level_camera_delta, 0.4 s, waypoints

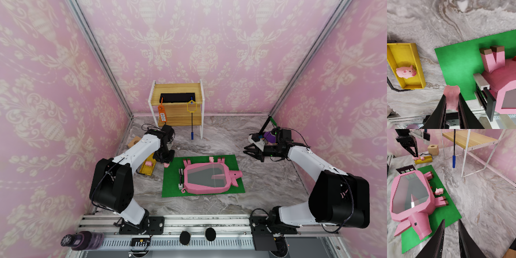R 290 643 376, -77 54 35, 43 2 90, 25. L -151 697 336, 1 100 2, 98 -1 -17, 20. Camera 797, 0 77 63, 100 0 0

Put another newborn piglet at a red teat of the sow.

R500500500 L662499539502475492498
